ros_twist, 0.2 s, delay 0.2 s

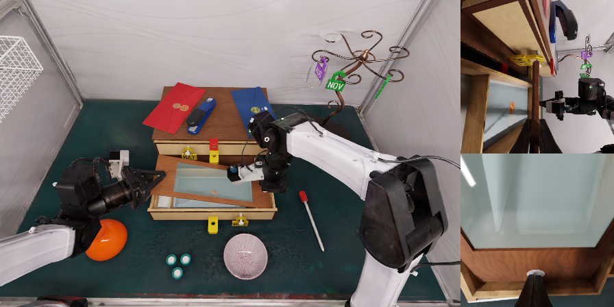R 326 -129 81, 3 1 -100, 100 1 3, 0. L 318 158 143, 62 -75 -22, 1 -28 96, 6. Camera -20 -4 688, 61 -3 -79, 0 -100 3

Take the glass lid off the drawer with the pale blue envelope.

right_twist: {linear: {x: 0.002, y: -0.001, z: 0.008}, angular: {x: 0.02, y: 0.01, z: 0.03}}
right_gripper: {position: 0.000}
left_twist: {linear: {x: -0.003, y: -0.001, z: -0.001}, angular: {x: 0.00, y: 0.00, z: 0.00}}
left_gripper: {position: 0.000}
